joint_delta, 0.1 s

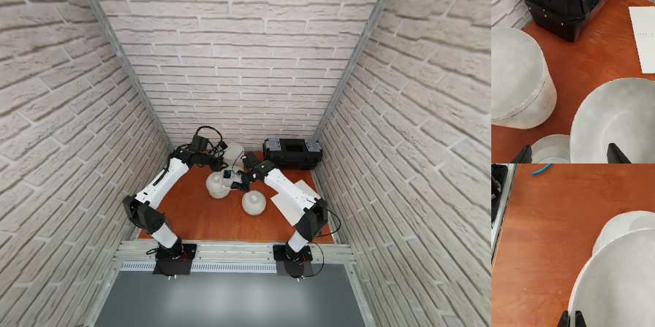R joints 39 95 92 -57 -34 -47, 255 14 242, -2 70 -72, 100 7 3, 5. L joints -23 96 100 -51 23 24, 385 68 287, 42 -61 -67, -83 -56 -1, 54. Camera -112 -50 877, 64 0 -77, 1 -100 1

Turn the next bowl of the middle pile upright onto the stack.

R500501500500500500495 L486498413600482490468
